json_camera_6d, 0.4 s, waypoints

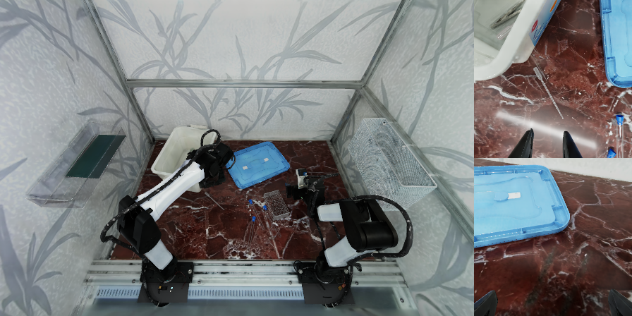R 294 127 965, -15 -35 92, 98 -19 9, 95. L -108 99 816, -11 32 94, 95 -24 19, 26. Camera 884, 0 -64 -77
{"right": {"position": [0.294, 0.127, 0.965], "rotation": [-0.141, -0.918, -0.370, 0.978, -0.187, 0.093], "gripper": 0.095}, "left": {"position": [-0.108, 0.099, 0.816], "rotation": [-0.282, -0.918, 0.279, 0.953, -0.235, 0.190], "gripper": 0.026}}

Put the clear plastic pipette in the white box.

{"right": {"position": [0.294, 0.127, 0.965], "rotation": [-0.140, -0.918, -0.371, 0.978, -0.187, 0.093], "gripper": 0.095}, "left": {"position": [-0.078, 0.171, 0.885], "rotation": [-0.648, -0.758, 0.073, 0.694, -0.549, 0.466], "gripper": 0.026}}
